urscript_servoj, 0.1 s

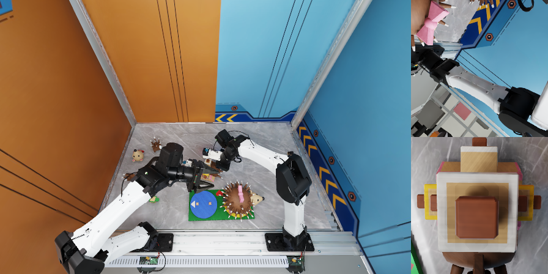R joints 37 114 92 -51 -13 -36, 335 -6 100, 9 33 -94, 96 -27 0, 7. L joints -37 60 58 -31 46 -98, 162 30 305, 3 -93 -38, 56 -30 78, 56. Camera -124 56 884, 65 0 -76, 0 -100 -1
servoj([0.6392, 1.9964, 1.6140, -0.8942, -0.2193, -0.6273]) # right
rq_move(237) # right
servoj([-0.6373, 1.0518, 1.0168, -0.5452, 0.8083, -1.7130]) # left
rq_move(106) # left

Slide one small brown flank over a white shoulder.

servoj([0.6424, 2.0027, 1.6249, -0.9030, -0.2143, -0.6202]) # right
rq_move(255) # right
rq_move(109) # left
